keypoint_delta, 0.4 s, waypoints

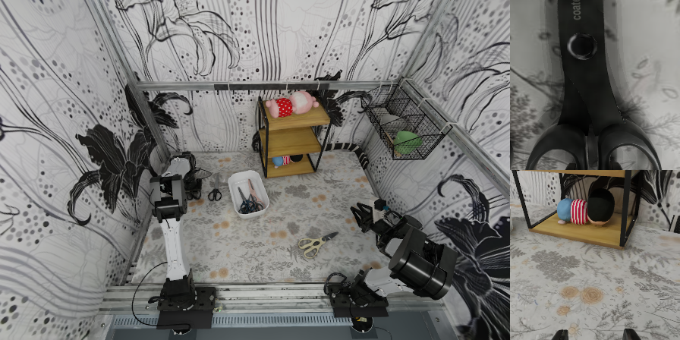R 417 760 427, -49 16 86, 87 2 49, 36. L -311 876 568, -4 100 -2, 99 5 10, 16. Camera 893, 0 77 64, 100 1 0

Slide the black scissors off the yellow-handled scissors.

R500500500496500498504501502 L504502507494498513525501518
